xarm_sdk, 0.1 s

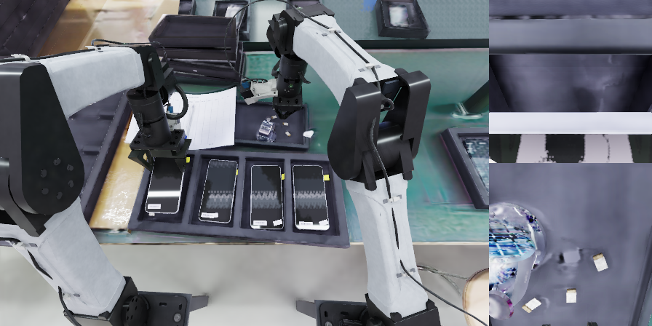R 477 -71 62, 5 2 -100, 100 -4 5, 24. L 300 209 64, -31 0 -95, 0 -100 0, 76. Camera 50 2 551, 48 4 -88, 4 -100 -3
right.set_servo_cartesian([477.0, -71.4, 61.8, 177.3, -1.1, 87.5])
right.set_gripper_position(218)
left.set_servo_cartesian([300.2, 209.4, 64.3, -180.0, 17.9, -0.2])
left.set_gripper_position(699)

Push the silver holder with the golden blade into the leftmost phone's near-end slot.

right.set_servo_cartesian([478.7, -71.7, 61.9, 177.5, -0.7, 88.0])
right.set_gripper_position(221)
left.set_servo_cartesian([300.3, 209.4, 64.4, -180.0, 17.9, -0.2])
left.set_gripper_position(550)
